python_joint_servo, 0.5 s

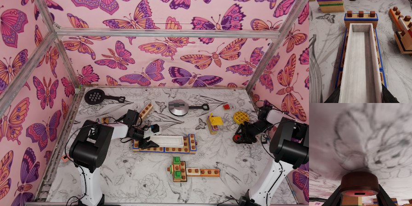R joints -24 119 82 -56 -22 81, 358 -390 21, 9 38 -92, -97 24 1, 51. L joints -20 112 58 -11 53 59, 322 49 44, -2 -84 -54, -100 2 0, 52. Camera -116 71 879, 64 -1 -77, 0 -100 1
right.servo_j([-0.422, 2.084, 1.425, -0.985, -0.377, 1.407])
right.gripper.move(0.051)
left.servo_j([-0.340, 1.956, 1.016, -0.186, 0.929, 1.031])
left.gripper.move(0.052)

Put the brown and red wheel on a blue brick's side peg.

right.servo_j([-0.394, 2.025, 1.475, -1.125, -0.454, 1.022])
right.gripper.move(0.036)
left.servo_j([-0.338, 1.963, 1.012, -0.178, 0.930, 1.035])
left.gripper.move(0.037)
